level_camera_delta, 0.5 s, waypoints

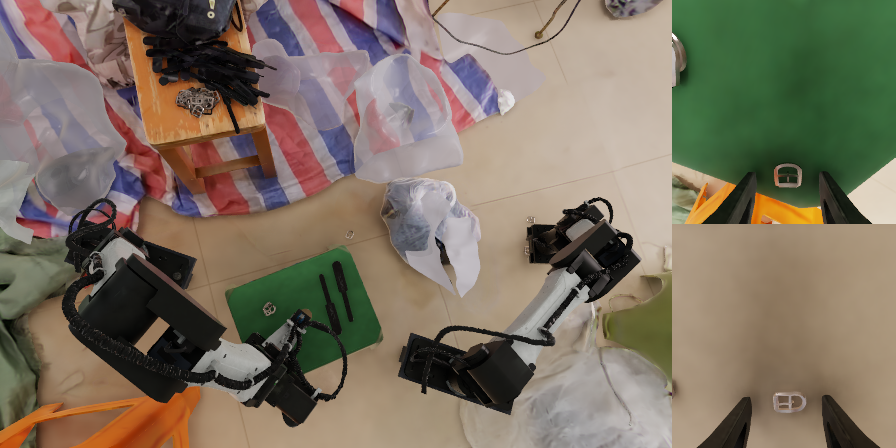R 649 1223 188, 5 100 -1, -2 -1 -100, 50. L -52 946 -79, -1 100 0, 79 1 -62, 45. Camera 1239, 9 98 20, 100 -9 0

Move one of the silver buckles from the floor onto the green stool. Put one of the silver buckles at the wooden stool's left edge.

R498502500501499500450 L498502500501499500455
